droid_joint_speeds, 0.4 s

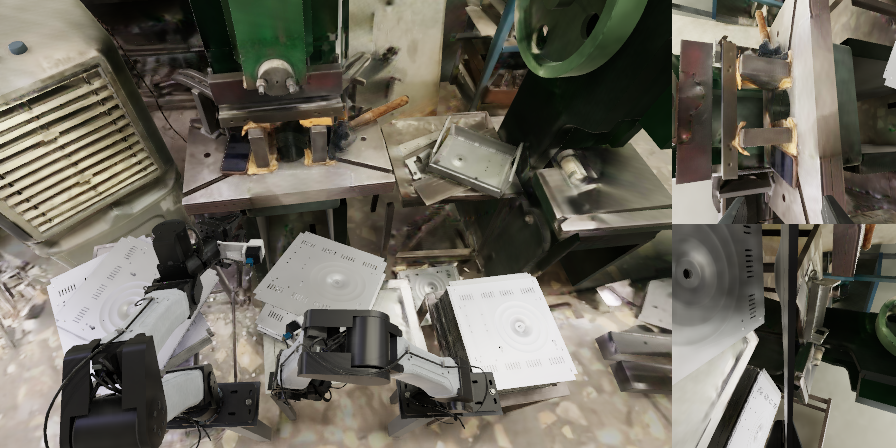R joints 84 131 59 -58 59 43, 167 -44 -5, 82 -42 -40, 36 -16 92, 2. L joints 6 70 24 22 33 92, 347 192 159, 82 -47 -34, -39 -1 -92, 44. Camera -123 0 880, 54 -3 -84, -4 -100 1

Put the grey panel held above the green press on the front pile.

[0.03, 0.10, -0.01, 0.15, -0.09, -0.08, 0.85, 0.00, 0.00, 0.00, 0.00, 0.00, 0.00, 0.55]
